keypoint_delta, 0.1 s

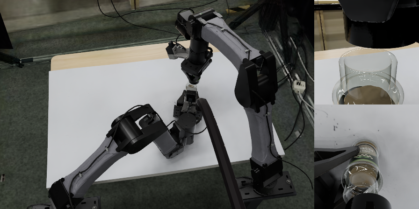R 137 909 737, 1 100 -2, 56 1 83, 41. L 128 1000 727, 14 -3 99, 99 0 -14, 41. Camera 1043, 1 83 56, 100 -1 0

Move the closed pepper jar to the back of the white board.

R494492498521501540475500472 L500500500460500507541500495
